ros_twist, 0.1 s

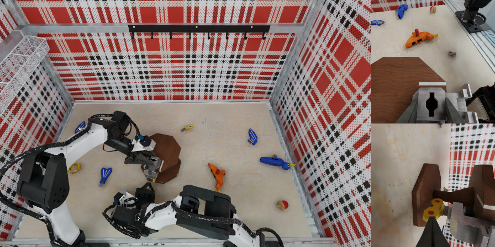R 234 81 53, 94 -1 -35, 35 -8 93, 0. L 291 58 155, -21 -81 -54, -97 24 2, 30. Camera -124 -61 876, 64 -1 -77, -1 -100 1

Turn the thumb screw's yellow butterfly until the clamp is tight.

right_twist: {linear: {x: 0.022, y: 0.039, z: 0.001}, angular: {x: -0.03, y: 0.03, z: -0.26}}
right_gripper: {position: 0.000}
left_twist: {linear: {x: 0.000, y: 0.000, z: 0.000}, angular: {x: 0.00, y: 0.00, z: 0.00}}
left_gripper: {position: 0.000}
